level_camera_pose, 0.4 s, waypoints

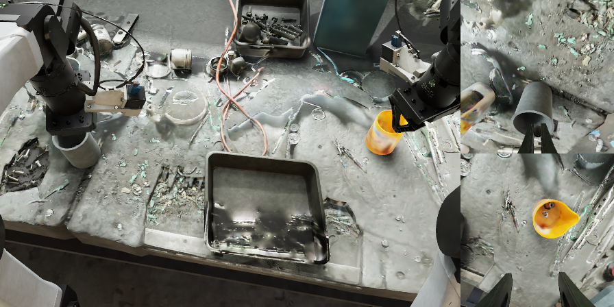R 322 553 365, 2 100 5, 90 -4 43, 49. L -233 577 361, -1 100 9, 17 9 -98, 9. Camera 707, 2 88 47, 100 -3 0
R581638341502600505590496543049 L442644340499600509517509402009

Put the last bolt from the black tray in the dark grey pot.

R581638341502600505590496543050 L433645342499599512510512401000
